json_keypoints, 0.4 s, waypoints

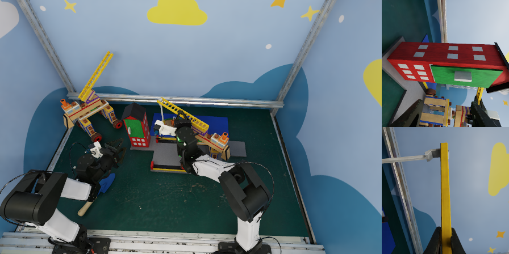R 473 -38 253, 99 14 5, -4 -5 100, 10. L 379 214 136, 90 -42 -8, 8 -1 100, 61. Camera -115 -76 901, 62 -1 -78, 3 -100 3
{"right": {"points": [354.3, -55.3, 247.2, 473.4, -37.1, 237.7, 472.3, -38.7, 267.6]}, "left": {"points": [270.8, 264.5, 145.9, 382.8, 214.0, 176.7, 376.0, 214.5, 96.2]}}

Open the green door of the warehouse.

{"right": {"points": [354.7, -55.0, 246.4, 473.8, -37.0, 239.2, 472.8, -38.3, 265.1]}, "left": {"points": [271.2, 264.2, 153.4, 382.6, 217.1, 191.5, 380.7, 217.5, 109.9]}}
